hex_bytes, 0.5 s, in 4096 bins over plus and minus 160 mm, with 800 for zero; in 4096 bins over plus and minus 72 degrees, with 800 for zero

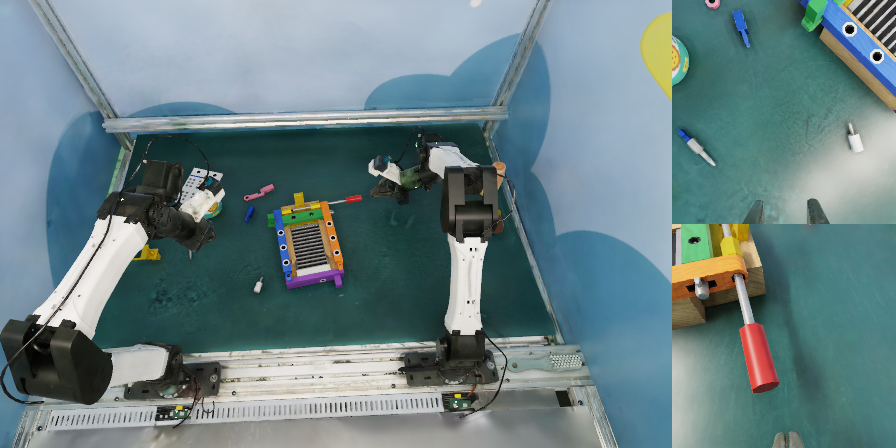R 108 892 669, -82 57 4, 5 1 100, 0. L -282 757 456, 23 90 36, 85 0 -53, 21. Camera 946, 0 84 54, 100 0 0

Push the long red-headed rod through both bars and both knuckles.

7F07C48A981F8057FEFFF800800800800800800C60
